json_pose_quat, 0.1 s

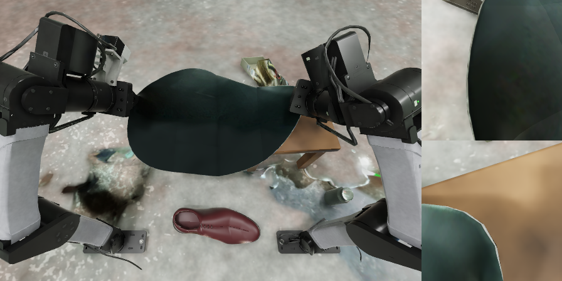R 300 -219 403, 64 -9 -76, -23 -97 -8, 10. L 298 187 404, 54 -26 -80, -27 -95 12, 10. Camera -6 2 815, 43 0 -90, 0 -100 0
{"right": {"position": [0.300, -0.219, 0.403], "rotation": [0.004, 0.930, -0.123, 0.346], "gripper": 0.010}, "left": {"position": [0.298, 0.187, 0.404], "rotation": [0.100, 0.943, -0.113, 0.296], "gripper": 0.010}}

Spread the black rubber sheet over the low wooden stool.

{"right": {"position": [0.307, -0.271, 0.426], "rotation": [0.039, 0.918, -0.121, 0.376], "gripper": 0.000}, "left": {"position": [0.309, 0.163, 0.411], "rotation": [0.069, 0.939, -0.079, 0.328], "gripper": 0.000}}
